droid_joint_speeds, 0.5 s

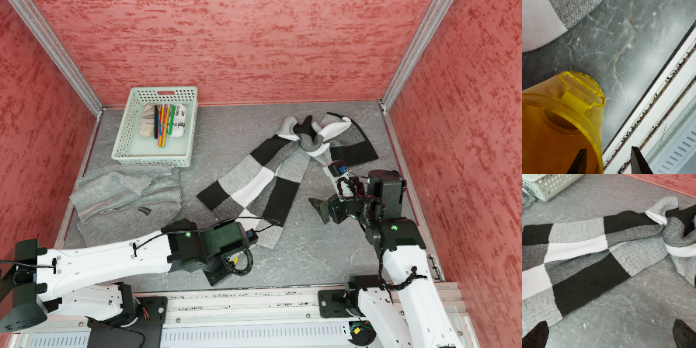R joints 0 45 36 -32 -27 -21, 253 -227 192, 67 46 -58, 56 -83 0, 93. L joints -71 82 58 -56 -1 -11, 92 44 111, 8 -17 -98, -87 -50 2, 33. Camera -83 -43 868, 51 -2 -86, -4 -100 0

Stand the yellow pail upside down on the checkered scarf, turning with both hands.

[0.00, 0.00, 0.00, 0.00, 0.00, 0.00, 0.01, 0.00, 0.00, 0.00, -0.01, 0.00, 0.00, 0.72]
